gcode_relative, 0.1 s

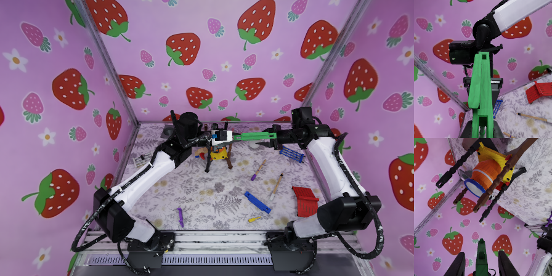R 342 -167 315, 36 76 -55, -81 -4 -59, 32. L 265 -50 416, 7 -100 -4, -81 -4 -58, 18. Camera -124 55 882, 64 0 -77, 0 -100 -1

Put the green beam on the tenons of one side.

T1 G91 G1 X-1.6 Y-5.4 Z2.5 A0.2 B0.4 C-0.1 S33.2
T2 G91 G1 X0.0 Y0.0 Z0.0 A0.0 B0.0 C0.0 S0.0
